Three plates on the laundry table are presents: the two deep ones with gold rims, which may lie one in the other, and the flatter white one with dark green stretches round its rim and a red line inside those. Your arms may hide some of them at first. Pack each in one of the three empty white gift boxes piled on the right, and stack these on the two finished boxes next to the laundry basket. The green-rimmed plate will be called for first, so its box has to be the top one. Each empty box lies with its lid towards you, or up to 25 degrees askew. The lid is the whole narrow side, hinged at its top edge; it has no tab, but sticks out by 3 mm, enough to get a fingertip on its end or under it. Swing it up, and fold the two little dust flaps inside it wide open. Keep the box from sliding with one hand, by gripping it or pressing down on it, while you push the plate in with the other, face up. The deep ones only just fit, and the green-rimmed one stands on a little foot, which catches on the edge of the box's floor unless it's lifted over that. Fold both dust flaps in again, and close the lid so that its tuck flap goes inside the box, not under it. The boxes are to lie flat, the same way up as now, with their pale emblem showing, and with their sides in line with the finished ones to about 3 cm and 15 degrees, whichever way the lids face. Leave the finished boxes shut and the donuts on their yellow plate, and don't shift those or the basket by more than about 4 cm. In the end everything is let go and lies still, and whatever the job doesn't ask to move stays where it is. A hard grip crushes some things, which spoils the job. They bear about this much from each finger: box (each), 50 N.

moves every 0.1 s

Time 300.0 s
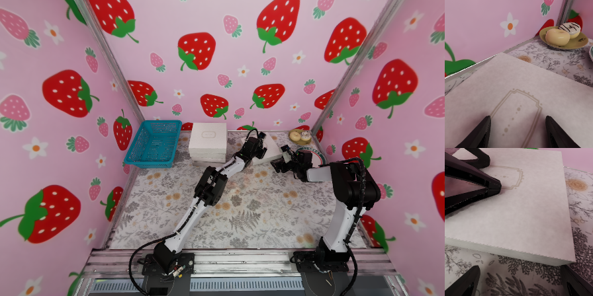C550 R583699390460555573587499549086 L562690411559540571577500436061

R500501499500500500491 L498509498
R499501499500499500484 L498509499
R498501498500499501488 L498509499
R496501497500498501494 L498509498
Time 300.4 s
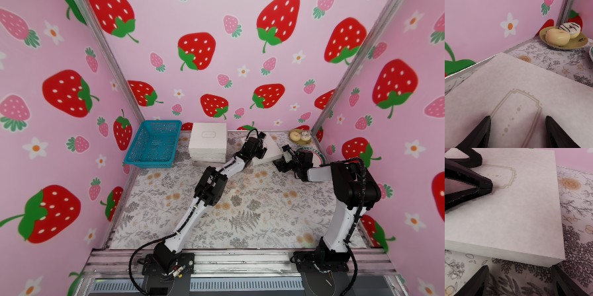C550 R585699391462555574588498547069 L562690411559540571577500436061

R493501497499497501500 L498509498
R493501497499497501500 L498509498
R493501497500497501500 L498509498
R493501497500497501500 L498509499
R494501497500497501500 L498509499
R494500497 L498509498
R494500496 L499509498
R495500495 L499509498
R495500494 L498509499
R496500492 L498509499
R496500490 L498509499
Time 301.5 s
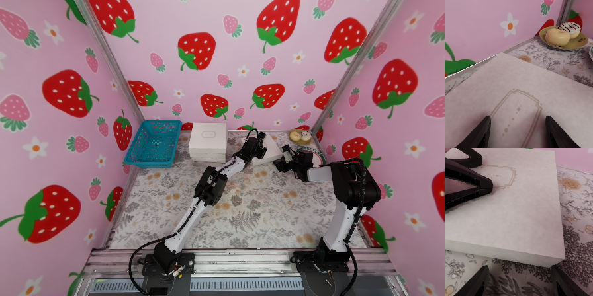C550 R585699391462555574588498547069 L562690411559540571577500436061

R497499489 L498509498
R497498487499497501500 L498509498
R497498487498497501500 L498509498
R497498487497498501500 L498509498
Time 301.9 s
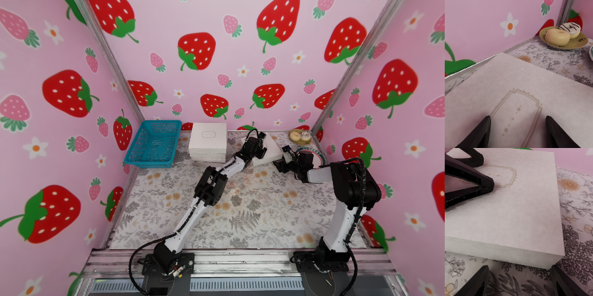C550 R585699390462554575588497547069 L562690411559540571577500436061

R497498488497498502519 L498509498
R497498488497498502519 L498509498
R499499492497499501518 L498509498
R503500497498501499508 L498509499
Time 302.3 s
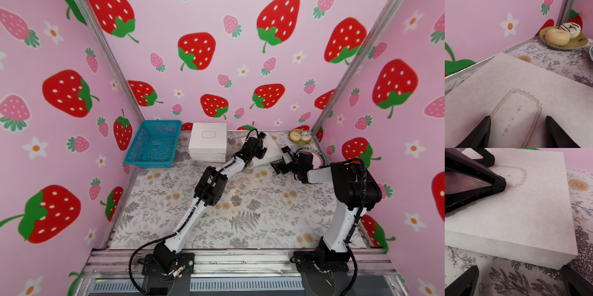C550 R583699388458554573586500550093 L562690411559540571577500436061

R503501501 L498509498
R503502505498503499500 L498509498
R504501505498503499491 L498509498
R504501505499503499491 L498509498
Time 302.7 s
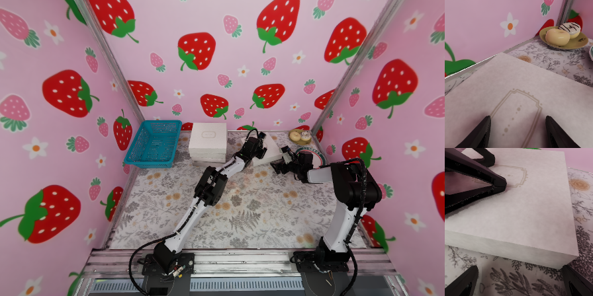C550 R583699389458554573587499550089 L562690411559540571577500436061

R503501504499502499482 L498509499
R501501503499501500482 L498509498
R499501502499500500487 L498509498
R495501501 L499509498
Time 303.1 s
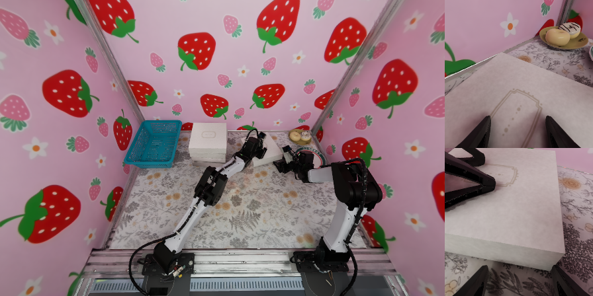C550 R585699389461555574588498547069 L562690411559540571577500436061

R494501500 L498509498
R494501500 L498509499
R494501500 L498509499
R494501500 L498509499
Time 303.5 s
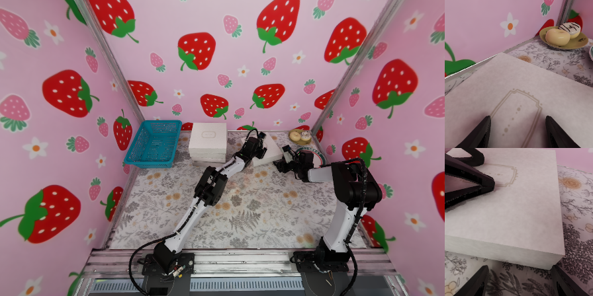C550 R585699390461555574588498547069 L562690411559540571577500436061

R495501499 L498509498
R495500498 L498509498
R496500497 L498509498
R496500495 L498509499
R497500493 L498509498
R498499491 L498509498
R499499488 L498509498
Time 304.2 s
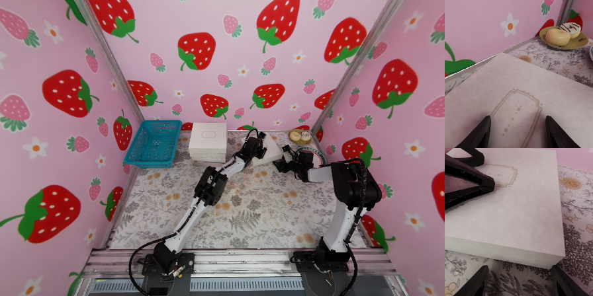C550 R585699390461555574588498547069 L562690411559540571577500436061

R500497486 L498509498
R500496484 L498509498
R501495483 L498509498
R502494483 L498509498
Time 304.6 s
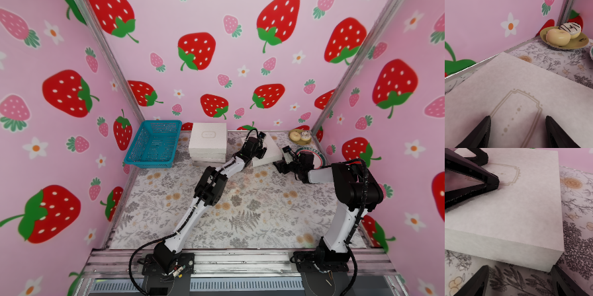C550 R585699388461555574588498548069 L562690411558540571577500436061

R503492484498499501495 L498509498
R504491485498499501495 L499509498
R504489486 L499509498
R505489487 L498509498
